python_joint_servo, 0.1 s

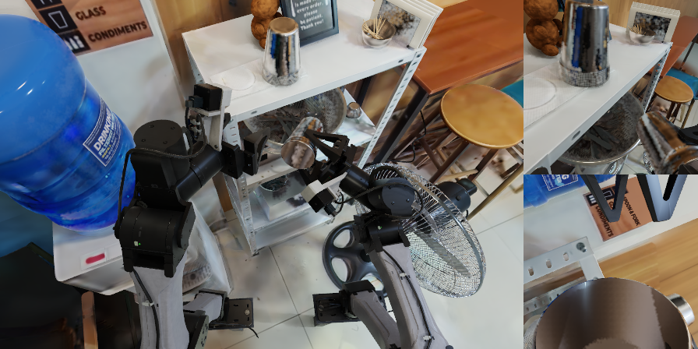R joints 6 51 53 25 -47 -53, 252 -40 -24, 52 79 31, 9 -41 91, 63. L joints -11 73 125 -64 27 -3, 252 70 49, 78 -60 -20, -58 -80 14, 84. Camera -83 47 458, 50 0 -87, -5 -100 -2
right.servo_j([0.112, 0.894, 0.933, 0.435, -0.820, -0.923])
right.gripper.move(0.063)
left.servo_j([-0.185, 1.270, 2.181, -1.113, 0.471, -0.058])
left.gripper.move(0.084)

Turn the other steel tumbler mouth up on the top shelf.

right.servo_j([0.037, 0.885, 1.036, 0.274, -0.788, -0.672])
right.gripper.move(0.022)
left.servo_j([-0.257, 1.247, 2.066, -0.896, 0.320, -0.081])
left.gripper.move(0.090)
